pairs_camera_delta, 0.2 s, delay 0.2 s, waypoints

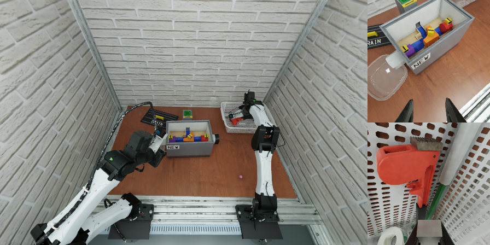R 441 -57 1095, 17 19 97, -25 -94 23, 22. L -104 131 673, 40 3 91, 81 45 -37, 41. Camera 865, 2 -65 -76

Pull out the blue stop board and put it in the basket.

R: position x=+3 y=+15 z=+23 rotation rx=-0.1 ry=-1.0 rz=-1.1 grip=-10 | L: position x=+0 y=+0 z=+0 rotation rx=+0.4 ry=+0.1 rz=-0.3 grip=+1
